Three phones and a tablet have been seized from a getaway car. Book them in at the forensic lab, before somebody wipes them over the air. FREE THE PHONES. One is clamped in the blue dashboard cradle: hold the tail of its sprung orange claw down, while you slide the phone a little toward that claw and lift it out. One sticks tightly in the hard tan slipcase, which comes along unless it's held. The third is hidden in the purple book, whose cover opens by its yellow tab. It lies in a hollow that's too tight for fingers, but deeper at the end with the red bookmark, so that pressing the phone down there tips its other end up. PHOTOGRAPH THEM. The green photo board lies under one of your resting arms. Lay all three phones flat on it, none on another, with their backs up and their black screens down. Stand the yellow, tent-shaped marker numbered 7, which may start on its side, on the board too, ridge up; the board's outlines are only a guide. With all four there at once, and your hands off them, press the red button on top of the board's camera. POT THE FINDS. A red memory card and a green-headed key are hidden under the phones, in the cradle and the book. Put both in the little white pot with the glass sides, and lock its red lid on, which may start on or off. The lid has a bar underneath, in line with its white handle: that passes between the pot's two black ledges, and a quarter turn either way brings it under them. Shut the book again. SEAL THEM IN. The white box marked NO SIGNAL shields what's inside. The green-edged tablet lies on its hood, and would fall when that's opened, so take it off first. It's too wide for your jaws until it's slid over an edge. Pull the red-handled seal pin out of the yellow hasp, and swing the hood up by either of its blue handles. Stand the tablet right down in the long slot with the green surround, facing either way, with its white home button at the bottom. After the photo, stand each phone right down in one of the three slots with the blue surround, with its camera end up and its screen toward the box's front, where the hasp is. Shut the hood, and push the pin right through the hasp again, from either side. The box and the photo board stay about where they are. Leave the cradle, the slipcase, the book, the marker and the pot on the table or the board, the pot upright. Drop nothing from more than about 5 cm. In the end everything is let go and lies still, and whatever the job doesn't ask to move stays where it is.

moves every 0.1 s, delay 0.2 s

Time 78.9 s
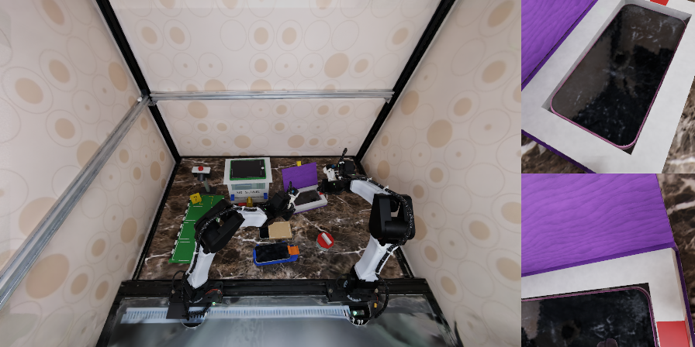C550 R573705392456579542589544510000 L540710373558561554567501426000

R499499501 L497512488482523522540
L492523488480524523540
R499499501 L483534487479524525540
R499499501 L477535487478525524540
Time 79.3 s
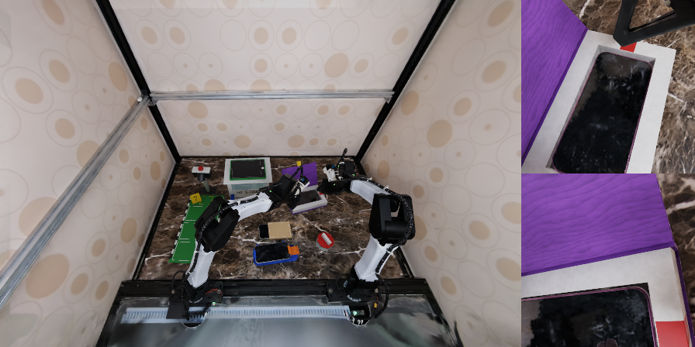C550 R573705392456579542589544511000 L547695377562566543553504416028

L475534488481521520540
L477532488484517516527
L479534485485513514512
L483534485486510512500
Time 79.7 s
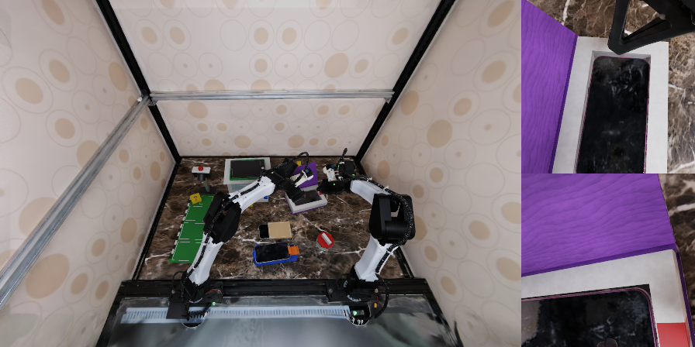C550 R573705392456579543589544511000 L547691382561574528536506407087

L486534487487507510500
L487533489488504509500
L488533491489503508500
L490532493490502507500
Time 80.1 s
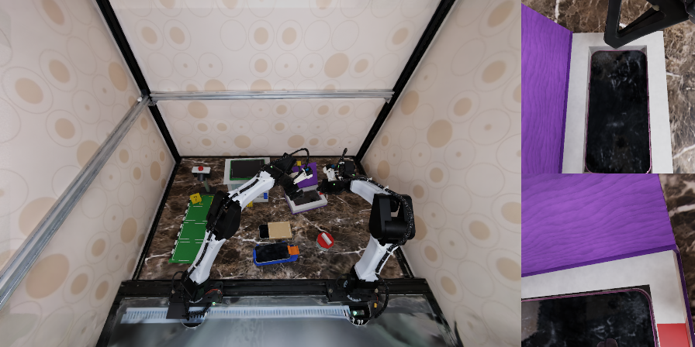C550 R573705393455579543589544511000 L546690383560577523528507404094

L490531494490501506500
L490531494490501506500
L490532492490501506500
L490533491489501506500
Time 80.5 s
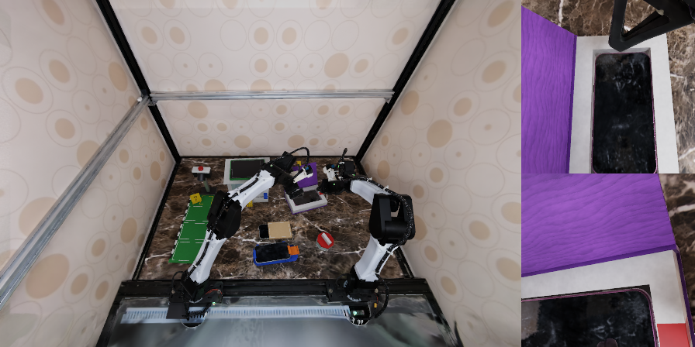C550 R573705393455579543589544511000 L546689385560577523527508404094

L490534490489501507500
L490534490489501507500
L490534490489501507500
L490531490490501506500
